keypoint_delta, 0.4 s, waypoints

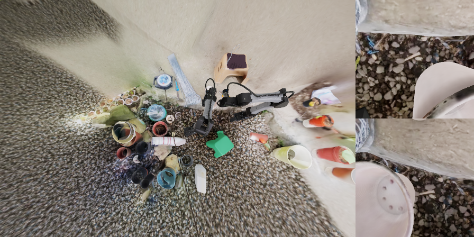R 385 890 353, -24 90 36, 96 19 18, 52. L 282 947 362, 20 96 18, 98 -20 -1, 7. Camera 1327, 0 97 23, 100 0 0

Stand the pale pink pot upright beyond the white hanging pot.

R499500501504499503495497501 L499496499494502503507499503
